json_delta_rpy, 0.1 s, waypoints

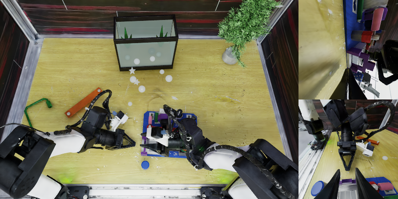R 188 5 99, 9 95 -29, 100 -10 -1, 35. L 190 53 30, -9 -85 -52, -5 -52 85, 0. Camera 4 -5 857, 42 -1 -91, 0 -100 1

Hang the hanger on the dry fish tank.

{"right": {"position": {"x": -3.5, "y": -8.0, "z": -0.2}, "rotation": {"roll": -0.5, "pitch": 0.1, "yaw": -0.6}, "grip": 0.40}, "left": {"position": {"x": 8.9, "y": 4.1, "z": 1.9}, "rotation": {"roll": 1.9, "pitch": -3.3, "yaw": -0.1}, "grip": 0.15}}
